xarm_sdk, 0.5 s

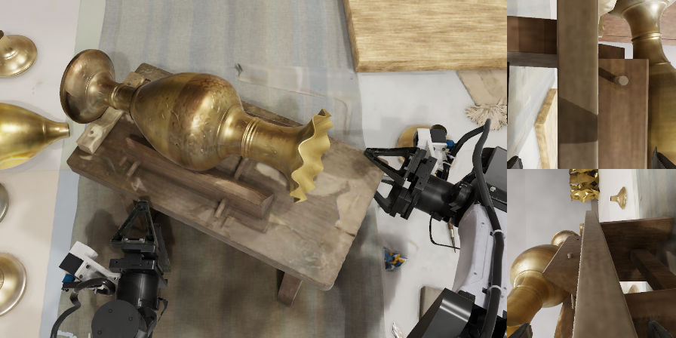R 374 -208 253, 52 85 -8, -6 -6 -100, 71. L 289 134 238, 100 -5 0, 1 6 100, 80. Camera 4 -3 970, 45 -3 -89, -1 -100 3
right.set_servo_cartesian([373.7, -208.5, 252.5, -94.9, 1.2, -31.3])
right.set_gripper_position(654)
left.set_servo_cartesian([288.9, 133.5, 238.2, 90.3, 3.3, 86.9])
left.set_gripper_position(744)

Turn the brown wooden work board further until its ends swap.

right.set_servo_cartesian([374.7, -208.3, 243.9, -96.4, 1.0, -31.4])
right.set_gripper_position(649)
left.set_servo_cartesian([288.9, 136.1, 233.6, 91.3, 3.2, 87.8])
left.set_gripper_position(747)
